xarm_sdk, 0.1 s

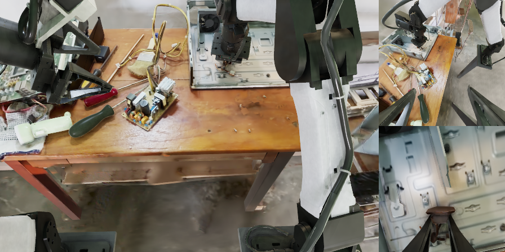R 531 -148 18, 37 -9 -92, -21 -98 1, 26. L 249 129 251, 24 -78 -58, -95 -31 2, 91. Camera -82 0 548, 58 -4 -81, -4 -100 2
right.set_servo_cartesian([530.7, -147.8, 18.4, 179.2, -22.3, -11.9])
right.set_gripper_position(241)
left.set_servo_cartesian([248.6, 129.5, 251.3, 178.5, -54.7, -70.9])
left.set_gripper_position(841)

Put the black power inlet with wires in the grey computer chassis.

right.set_servo_cartesian([535.8, -135.8, 16.7, 179.8, -23.9, -10.2])
right.set_gripper_position(70)
left.set_servo_cartesian([248.4, 129.3, 251.4, 178.4, -54.8, -70.9])
left.set_gripper_position(850)
